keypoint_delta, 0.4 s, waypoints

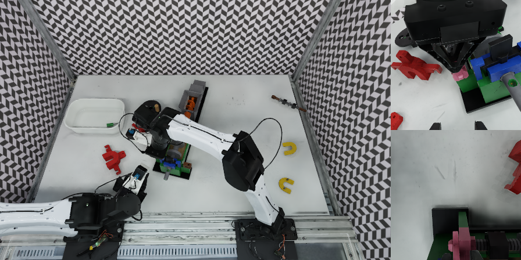R -138 774 374, -25 97 6, 26 1 97, 12. L -173 747 277, 32 41 85, 84 28 -45, 25. Camera 880, 1 85 52, 100 -1 0

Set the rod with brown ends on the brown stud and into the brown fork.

R514458512496502478511499530 L500500500496499502504501498
